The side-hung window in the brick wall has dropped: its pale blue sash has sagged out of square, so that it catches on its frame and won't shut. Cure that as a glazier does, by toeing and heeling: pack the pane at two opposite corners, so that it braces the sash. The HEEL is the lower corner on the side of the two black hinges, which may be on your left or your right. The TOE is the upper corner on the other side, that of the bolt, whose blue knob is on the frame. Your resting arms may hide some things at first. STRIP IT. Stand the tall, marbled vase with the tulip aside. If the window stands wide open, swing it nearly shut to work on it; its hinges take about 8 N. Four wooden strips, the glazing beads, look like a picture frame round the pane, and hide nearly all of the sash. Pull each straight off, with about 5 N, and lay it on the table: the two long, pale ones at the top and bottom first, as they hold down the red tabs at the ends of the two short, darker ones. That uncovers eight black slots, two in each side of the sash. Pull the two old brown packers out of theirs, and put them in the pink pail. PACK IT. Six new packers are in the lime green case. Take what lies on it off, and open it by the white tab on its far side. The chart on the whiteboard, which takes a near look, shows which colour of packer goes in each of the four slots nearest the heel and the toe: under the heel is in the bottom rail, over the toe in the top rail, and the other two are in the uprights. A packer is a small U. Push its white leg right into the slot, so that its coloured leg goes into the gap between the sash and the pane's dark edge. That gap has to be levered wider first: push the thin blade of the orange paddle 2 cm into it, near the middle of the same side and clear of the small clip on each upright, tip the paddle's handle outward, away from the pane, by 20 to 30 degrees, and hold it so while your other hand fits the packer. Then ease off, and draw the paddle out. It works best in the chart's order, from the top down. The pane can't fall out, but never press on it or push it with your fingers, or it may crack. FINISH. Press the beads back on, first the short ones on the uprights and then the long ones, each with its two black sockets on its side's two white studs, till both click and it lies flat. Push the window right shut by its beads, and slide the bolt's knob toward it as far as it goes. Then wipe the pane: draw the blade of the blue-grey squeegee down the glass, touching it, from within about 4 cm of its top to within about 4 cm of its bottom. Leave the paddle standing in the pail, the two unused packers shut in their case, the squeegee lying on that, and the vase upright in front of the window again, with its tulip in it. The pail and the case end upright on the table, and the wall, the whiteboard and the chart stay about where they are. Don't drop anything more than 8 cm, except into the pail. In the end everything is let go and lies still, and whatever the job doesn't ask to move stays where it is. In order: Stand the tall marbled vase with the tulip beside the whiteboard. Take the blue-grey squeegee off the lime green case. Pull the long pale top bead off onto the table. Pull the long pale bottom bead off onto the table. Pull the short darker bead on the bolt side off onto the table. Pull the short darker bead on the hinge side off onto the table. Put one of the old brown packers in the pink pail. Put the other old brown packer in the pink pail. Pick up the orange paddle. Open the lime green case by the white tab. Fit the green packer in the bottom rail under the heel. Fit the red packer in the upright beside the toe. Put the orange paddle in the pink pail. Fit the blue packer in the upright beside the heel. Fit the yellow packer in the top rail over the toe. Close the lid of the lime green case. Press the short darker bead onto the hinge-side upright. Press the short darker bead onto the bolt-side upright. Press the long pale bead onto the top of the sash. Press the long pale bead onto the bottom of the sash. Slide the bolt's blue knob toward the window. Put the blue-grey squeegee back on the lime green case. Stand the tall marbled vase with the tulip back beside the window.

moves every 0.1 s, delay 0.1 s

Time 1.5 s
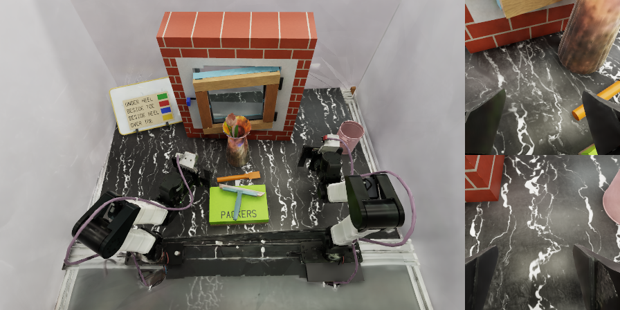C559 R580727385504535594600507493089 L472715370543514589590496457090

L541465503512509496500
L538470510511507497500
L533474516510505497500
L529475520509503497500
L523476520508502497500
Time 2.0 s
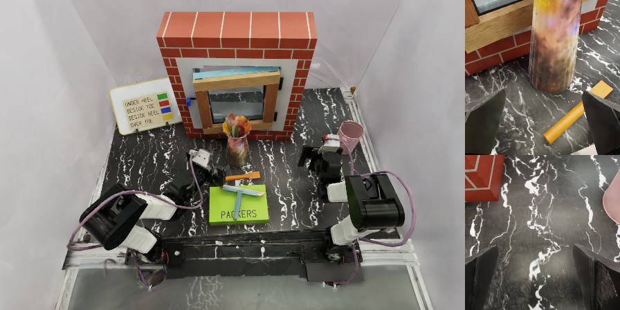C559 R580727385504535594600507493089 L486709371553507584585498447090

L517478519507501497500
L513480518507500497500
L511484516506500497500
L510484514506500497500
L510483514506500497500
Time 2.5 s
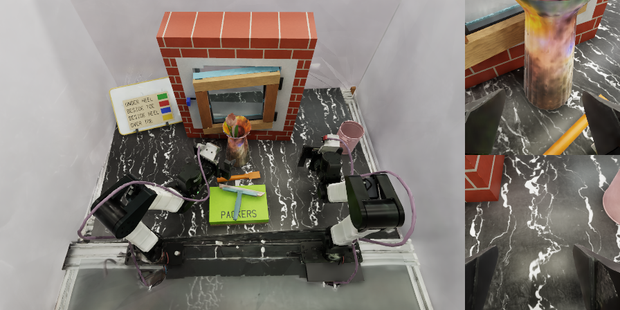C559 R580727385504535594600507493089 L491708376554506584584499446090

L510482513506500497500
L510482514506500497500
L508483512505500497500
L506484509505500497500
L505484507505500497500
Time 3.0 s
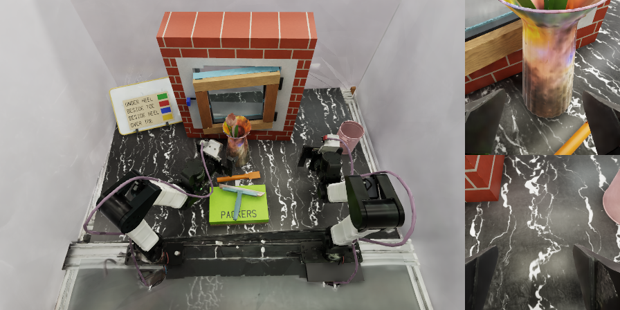C559 R580727385504535594600507493089 L494707379554505584584499446090

L504486505505500497500
L504486505505500497500
L504486505505500497500
L504486505504501498500
L503489504504500498500
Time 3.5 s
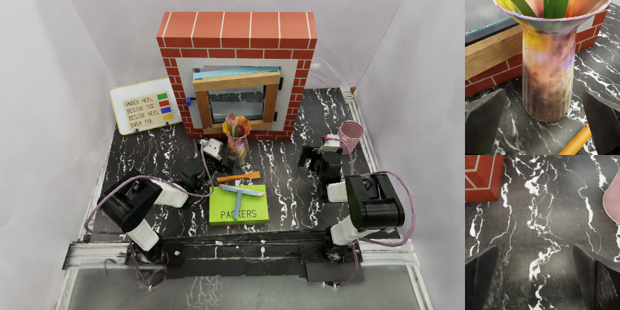C559 R580727385504535594600507493089 L495706380554503584584499446090

L501494502
hold
hold
L499502499
L499503499
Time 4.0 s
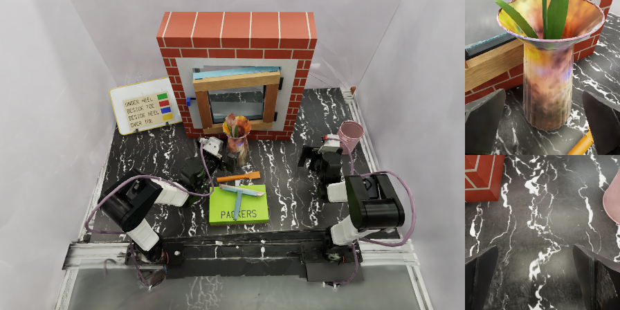C559 R580727385504535594600507493089 L495703381554498584584499446090

L499503499
L500503499
L500503499
L500503499
L500503499
L500503499
L505503506
L510503513
L515501519499501501500
L518496522
L517495521
L514499518
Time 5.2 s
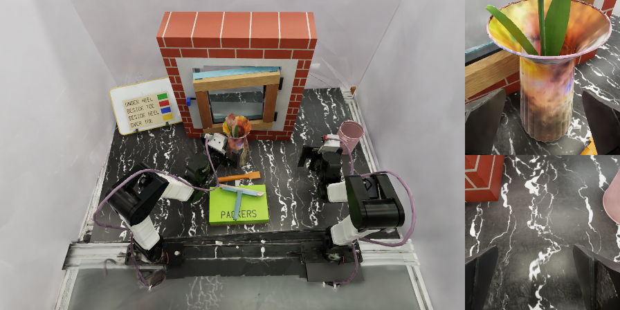C559 R580727385504535594600507493089 L500702387554498584584499446090

L512503515
L508504510
L507502509
L506501508
L507500509
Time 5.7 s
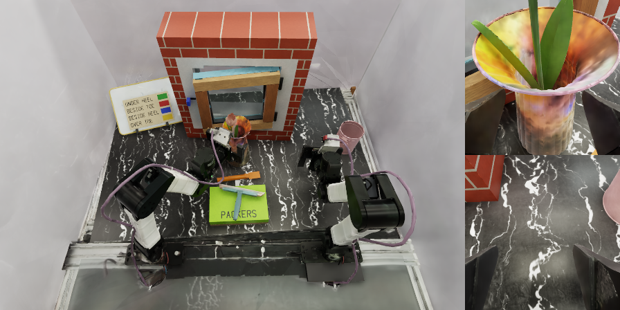C559 R580727385504535594600507493089 L503703390554499584584499446090

L508501509
L508501509
L507501508
L505501506
L503501504
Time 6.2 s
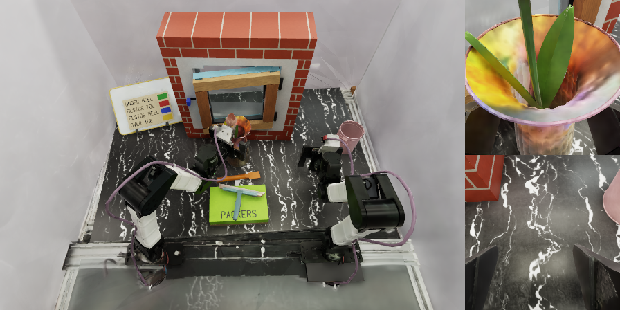C559 R580727385504535594600507493089 L505703393554499584584499446090

L502501502
L502501502
L502500502
L502500502
L502500502500501500460
L501501501500501500460
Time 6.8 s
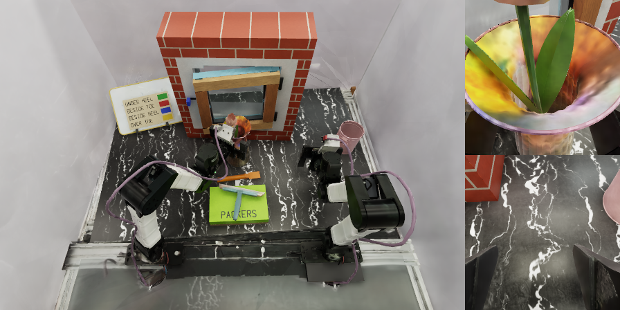C559 R580727385504535594600507493089 L505703394554499584584500446085

L500501500500501500460
L500501500500501500460
L500501500500501500460
L500501500500501500460
hold
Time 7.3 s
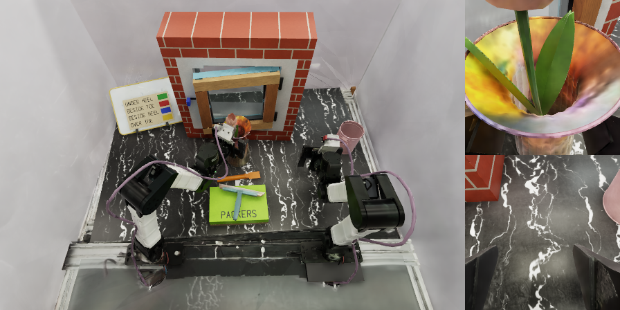C559 R580727385504535594600507493089 L506703394555499584584500445072

hold
hold
hold
R487497492496501500460 L500495497
R475494485492501501460 L500489494
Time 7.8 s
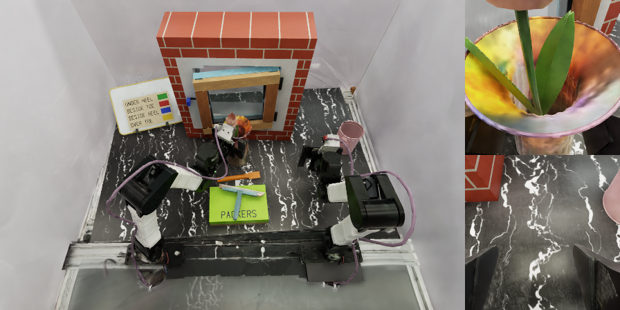C559 R580727385504536593600507493084 L506703394555499583583500445072

R466491479489502501467 L499484491
R466486477489505502494 L495478488
R470489478487508501500 L490473485500498500490
R472492477485509501500 L486468484501497499490
R474494476484510500500 L476462483503494497490
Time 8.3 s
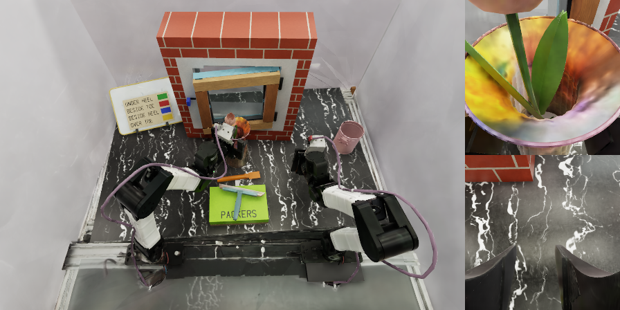C559 R562724377498547588600507498046 L504703391555506583583500445072

R476493475485511500500 L466457485505491496490
R476491474485511500500 L458452486507489495490
R488493481489511500500 L466452492509489493490
R488491481490511500500 L462447496510488492490
R485491480490510499500 L460442497512487491490
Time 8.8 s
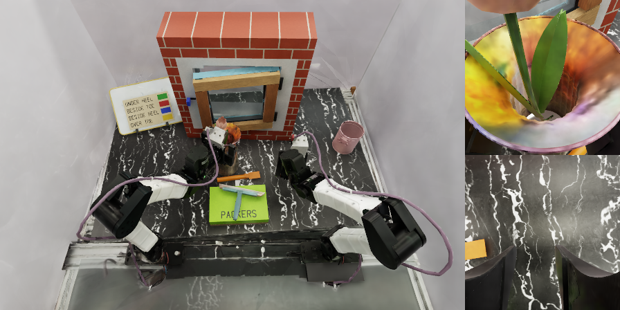C559 R550722369500560580600507494046 L494702385551514585586501449072

R477488478489509499500 L454436494513486491490
R482490484492508499500 L464437497514488490490
R497495490494509498500 L476441500515491490490
R497496487493509498500 L474446501515491490490
R486492484491508498500 L465450499514489491490
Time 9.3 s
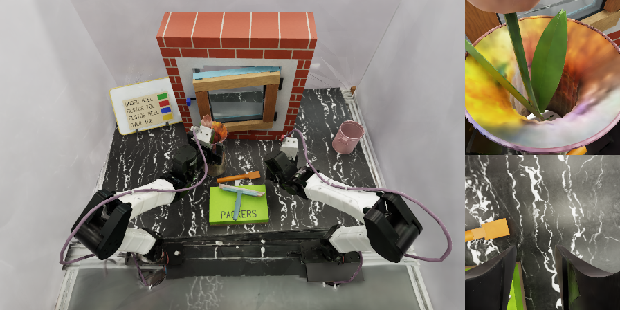C559 R541720362502569572599507490046 L483697383542514589590502457072

R472485481490507499500 L452445497514486491490
R480488485493507499500 L463442499515489491490
R484491483492508498500 L463441501516489491490
R486492480491509497500 L462447502516489491490
R476488478489508497500 L454451502515487492490
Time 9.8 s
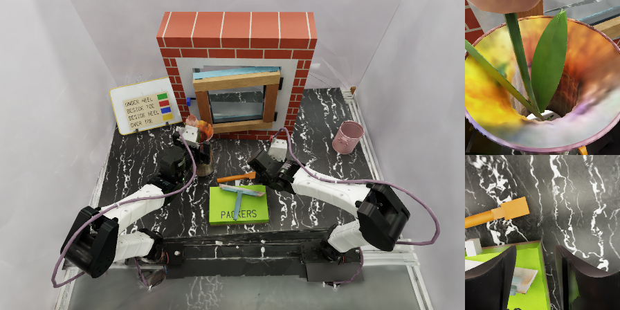C559 R530717355504578563599506486046 L468694382531515594595502468072

R482489483493506498500 L464453501515490493490
R485490481491507498500 L466453502515491493490
R485492478490507497500 L466453503516492494490
R474489476488506498500 L457454504516490494490
R479491479490504498500 L465454503517491494490
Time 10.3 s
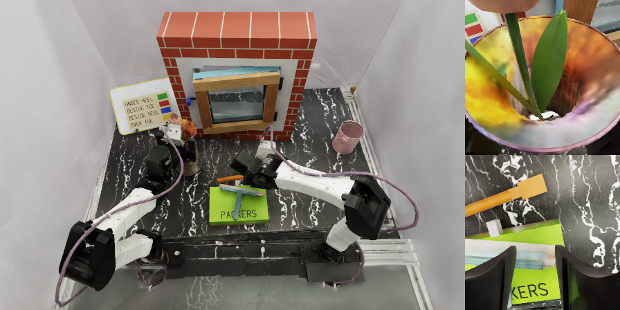C559 R519714350506583555598505483046 L454693383520516597598502480072

R483492477489505498500 L466454504517492495490
R484491476488505497500 L468455506518493496490
R475488474487505498500 L460455508518492496490
R481492478490504498500 L467454507518492497490
R488497479491504497500 L468455509518493498490
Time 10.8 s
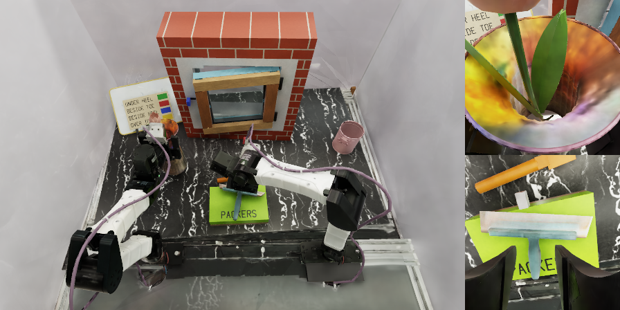C559 R506710343505589545598504481046 L438694385506517598600501493072

R494501482491505496500 L470457511519494499490
R490501484491504497500 L464459515519493499490
R493501488493504497500 L469456514520493499490
R498507492496503497500 L470453517521493500490
R504513496498503497500 L471449520523494501490
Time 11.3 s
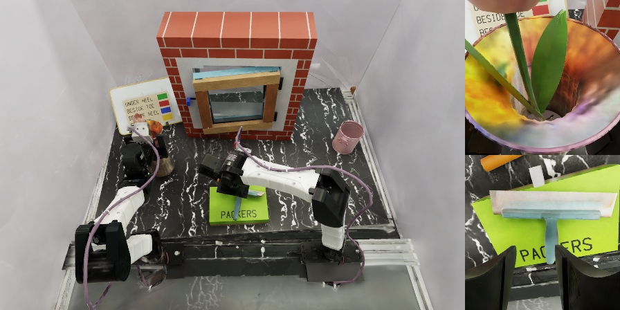C559 R500712338506593536598502478046 L424699386495521598600500505072

R505518500499502498500 L464448524524493502490
R506518500499502497500 L469445521525493503490
R505513500499502497500 L470441525526493504490
R502505500 L469444527525493505490
R503503500 L462449531524492505490
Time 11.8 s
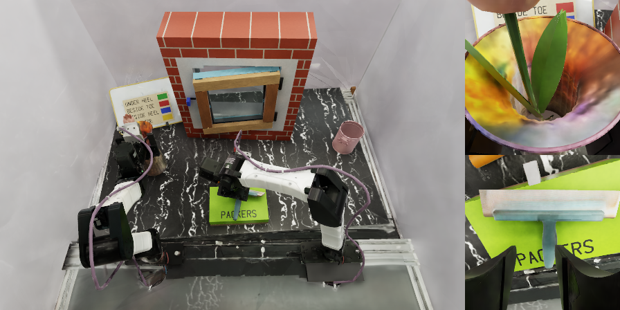C559 R500716337507594535598501478046 L414702390488520597599499512072

R504502500 L467449526522493505490
R504502500 L467454524521492505490
R504502500 L467459524519492505490
R504501500 L463463527518491505490
R503500500 L466464523517492505490
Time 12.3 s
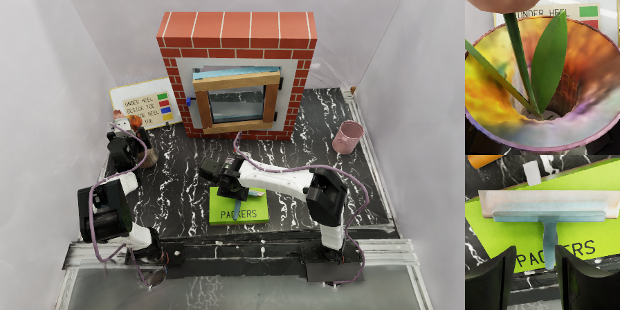C559 R500717337508594534597500477046 L401703400479514597598499521072

R503499500 L470469518515492505490
R502499500 L475473514514493505490
R503499500 L477476514513493504490
R502499501 L481477510511494504490
R502499501 L485481507510495503490
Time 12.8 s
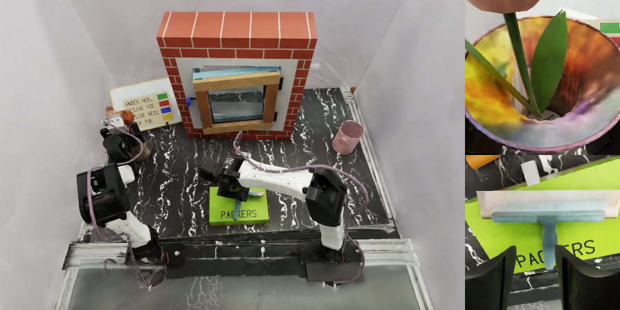C559 R501717337508594534597500477046 L393703405475507596597499525072

R501499501 L488484503508495503490
L489487503508495503490
L491487502507496502490
L491490501506496502490
L492493500505496502490
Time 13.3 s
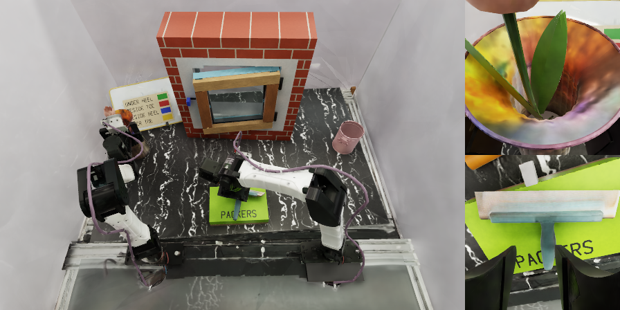C559 R501717337509594534597499477046 L392703407474504597597499526072

L492496499505496501490
L493499499504496501490
L493499498503496501490
L494499497502496501490
L494499496501496500490
